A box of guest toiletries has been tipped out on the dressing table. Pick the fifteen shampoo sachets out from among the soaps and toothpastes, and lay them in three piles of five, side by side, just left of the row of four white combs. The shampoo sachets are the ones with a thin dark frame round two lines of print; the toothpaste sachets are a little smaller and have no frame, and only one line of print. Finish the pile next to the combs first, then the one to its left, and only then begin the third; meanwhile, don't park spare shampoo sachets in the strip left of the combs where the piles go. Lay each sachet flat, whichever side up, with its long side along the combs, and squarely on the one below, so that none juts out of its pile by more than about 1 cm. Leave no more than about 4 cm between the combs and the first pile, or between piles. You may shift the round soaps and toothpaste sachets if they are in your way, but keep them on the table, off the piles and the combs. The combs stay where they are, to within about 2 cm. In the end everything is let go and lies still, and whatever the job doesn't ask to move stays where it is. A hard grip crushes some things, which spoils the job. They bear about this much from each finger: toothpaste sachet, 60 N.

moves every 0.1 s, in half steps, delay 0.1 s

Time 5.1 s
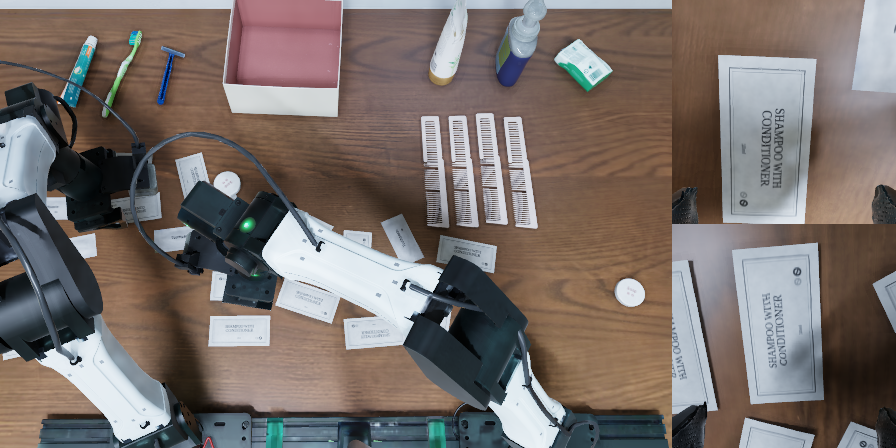C571 R471706300482598501511501599068 L418711330518598501520497402069

R471514499499488496500 L501502516502510502500
R476508502502492500500 L501500516502508502500
R478508504502492500500 L500498514504506501500
R480510503502492498500 L500498514504504499500
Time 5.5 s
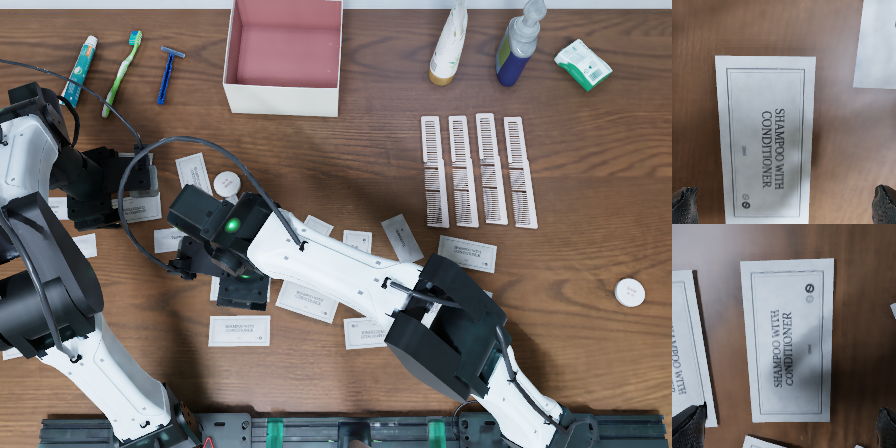C571 R469708299484599499508502600068 L418711331517599500518497402069

R480516503502490498500 L502498514
R482512503502492498500 L502498514
R486506502502494500500 L503500508
R484500503 L503500506
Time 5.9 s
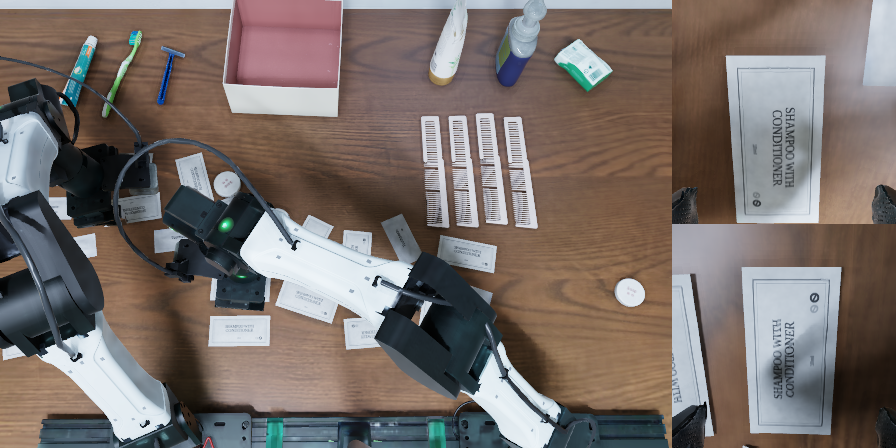C571 R468710299486599498505503600068 L418711332517599501516498401069

R486500502
R486500502
R486500502
R487500504
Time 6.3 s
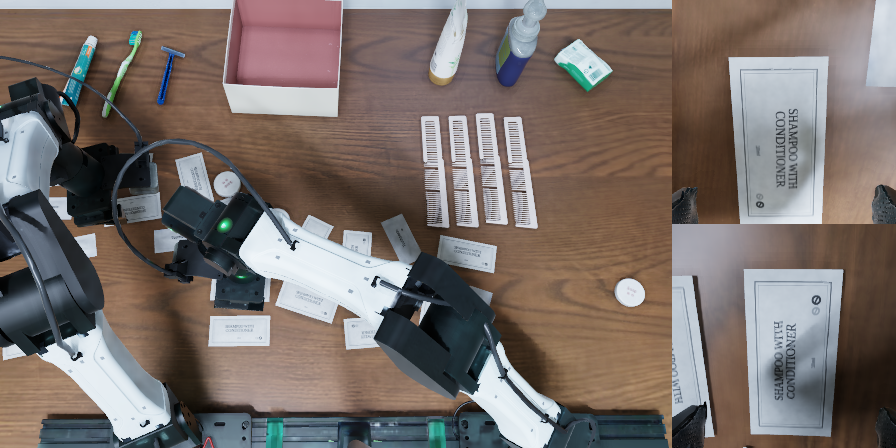C571 R467710299486599498504502600068 L418711332517599501516498401069

R492502503
R496502503
hold
hold
